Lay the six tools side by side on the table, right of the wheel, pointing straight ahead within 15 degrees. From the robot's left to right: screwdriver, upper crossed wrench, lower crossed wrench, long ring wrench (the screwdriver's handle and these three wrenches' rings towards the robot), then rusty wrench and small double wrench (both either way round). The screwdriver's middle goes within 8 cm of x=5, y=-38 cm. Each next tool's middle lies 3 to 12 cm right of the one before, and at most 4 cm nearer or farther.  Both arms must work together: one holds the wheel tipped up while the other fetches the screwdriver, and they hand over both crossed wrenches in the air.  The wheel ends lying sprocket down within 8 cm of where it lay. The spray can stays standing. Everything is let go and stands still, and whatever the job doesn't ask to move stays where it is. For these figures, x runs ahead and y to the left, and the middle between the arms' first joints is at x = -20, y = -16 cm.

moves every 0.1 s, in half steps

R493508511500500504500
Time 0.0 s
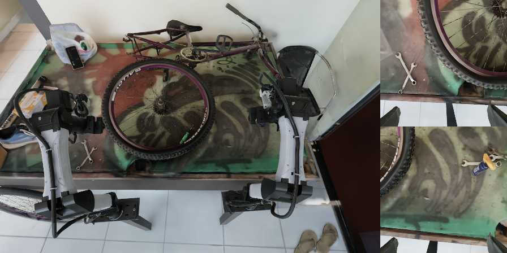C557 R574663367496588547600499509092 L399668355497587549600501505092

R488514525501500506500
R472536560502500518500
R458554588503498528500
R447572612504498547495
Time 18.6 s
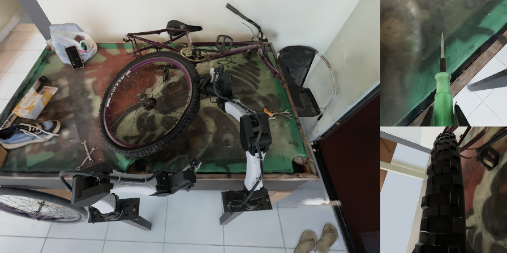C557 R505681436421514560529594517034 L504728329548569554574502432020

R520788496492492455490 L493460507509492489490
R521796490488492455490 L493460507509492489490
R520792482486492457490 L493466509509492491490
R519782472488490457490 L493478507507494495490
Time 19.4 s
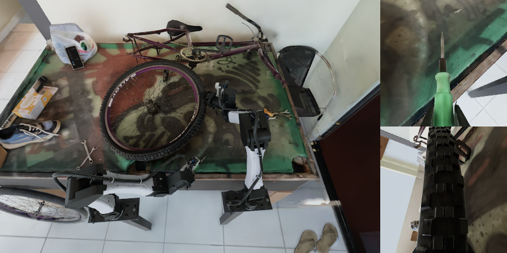C557 R514705434421517559534592518034 L503723330549565559576502435020

R522780458473494461490
R522778458473496461490
R520774458474496459490
R518770457472496459490
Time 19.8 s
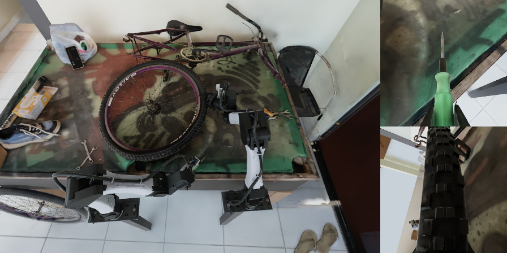C557 R515707434421516559533593519033 L503723330549565559576501435020

R516766459472496457490
R514764459472496457490
R514764459472496457490
R514764459472496459490
R514758459474496459490
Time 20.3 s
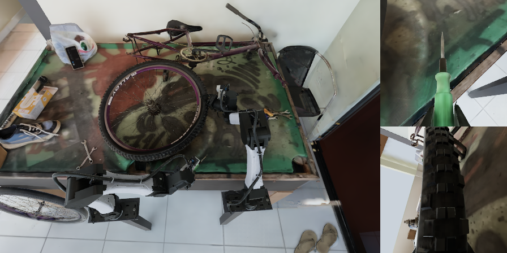C557 R517711433422519559536591519033 L503723330549564559576501435020

R508742461473496463490
R498718462475496470490
R489692465474494475490
R489676467474496479490
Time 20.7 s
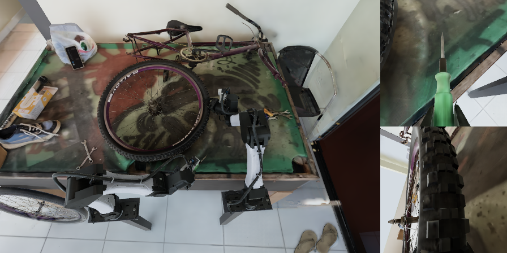C557 R520717433424523560541589519033 L503723330549564559576501435020

R489674467474496479490
R489674467476496480490
R487670467474496479526
R487668467474496479525
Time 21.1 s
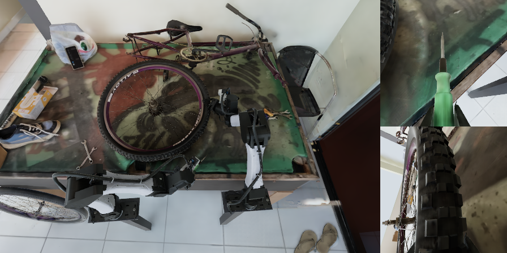C557 R522721433427527563547587517049 L503723330549564559576501435020

R485646466473492485531
R477600468474488496517
R484566474482484504508
R498554482483484508500
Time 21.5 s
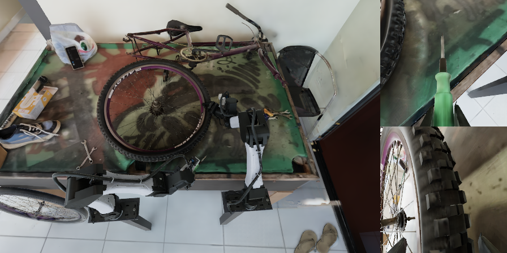C557 R524729432430535563553584512073 L503723330549564559576501435020

R513542491485482511500
R530532499487482513500
R537508508492480517500
R533494511496478522500
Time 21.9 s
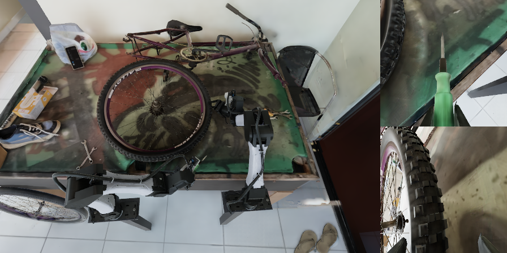C557 R534727435431534564552584511073 L503723330549564558576501435020

R521470510501474530500
R513450509505470537500
R503448506504470539500
R498458502500470538500
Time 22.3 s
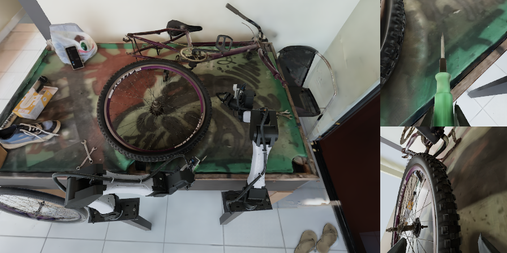C557 R542712441426518565543587525073 L503723330549564558576501435020

R485496493489472531500
R475528486480472522500
R469550483478474516500
R471554485481478514500
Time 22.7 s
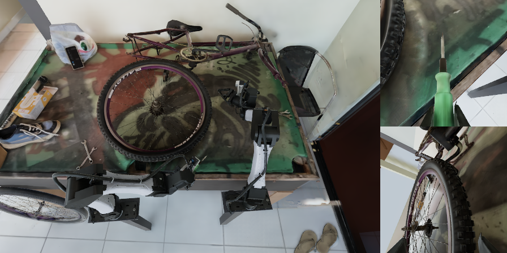C557 R543707441423512563536589528073 L503723330549564558576501435020

R473554487481480512500
R473556489481480512500
R475560490483482508500
R479562488483484506500
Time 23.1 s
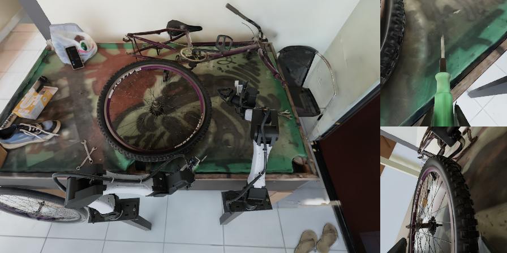C557 R542709441420511559532591526073 L503723330549564558576501435020

R485552489487490505500
R491530491494494503500
R494512495
R498504498
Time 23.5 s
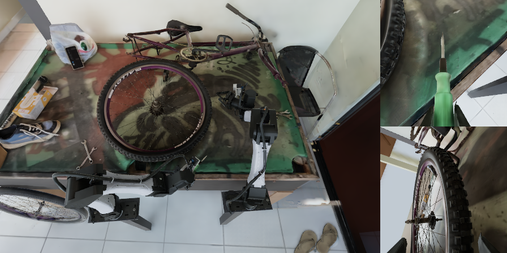C557 R541713440418512556529593524073 L503723330549564558576501435020

R500506500
R500506500
R500506500
R500504500
R500504500
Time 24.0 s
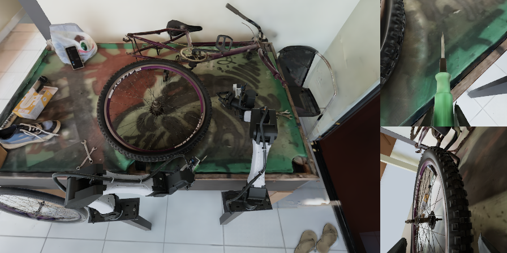C557 R541713440418512555529593524073 L503723330549564558576501435020

R500504500
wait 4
R505500492500498496500 L511500511500496498490
R511500487501496492500 L520500522500490498490
R525494472512490483500 L552504545503474494490
R534476459527484474500 L580506572505458490490
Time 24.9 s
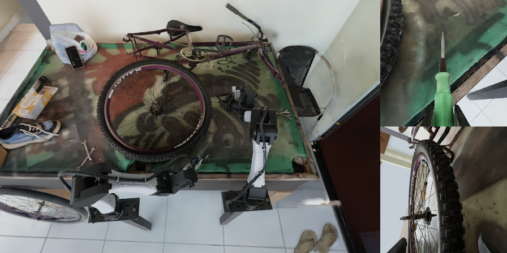C557 R541719437417518552532593520073 L508724332548564560578500438020

R547458450546482464500 L596510589509438485490
R555434447564482456500 L595510597512422479490
R551426449575480449495 L583518600514414477490
R547432450575480445495 L573522599517412473490
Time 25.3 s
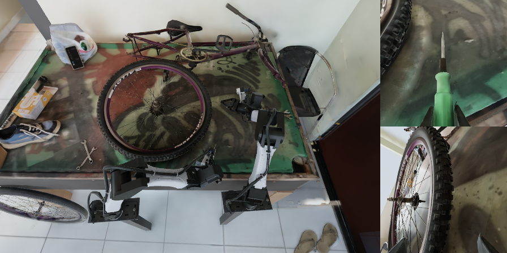C557 R549717430417526550547580537070 L526728345528560575594498467020

R545446450574482439491 L555532598519420472490
R547452452570484434494 L539540596521426470490
R554458455565488426490 L513552580518440478490
R560462459562490419493 L498560560516454483490
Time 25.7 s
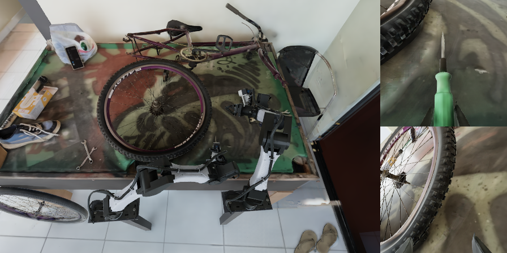C557 R555715421423538551563552557058 L534735357508553584599488498020

R566470460551490410488 L493556535511470489490
R570478460539490405491 L492552521509482495490
R574486463525488402488 L493540515508488499490
R579492467515486401492 L495530516508490501490
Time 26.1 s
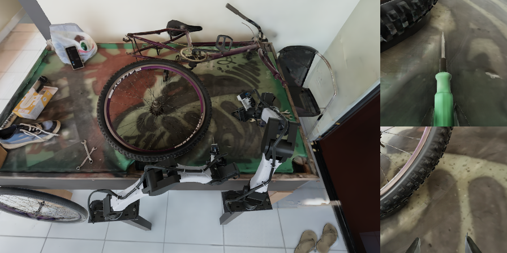C557 R563717412441564549573518565043 L533742359504551586599484505020

R584494478503482402491 L493524513506492503490
R585486490497476401494 L493520513506492503490
R583486498491470407493 L495516514506492501490
R576498501482466410495 L495516514506494501490
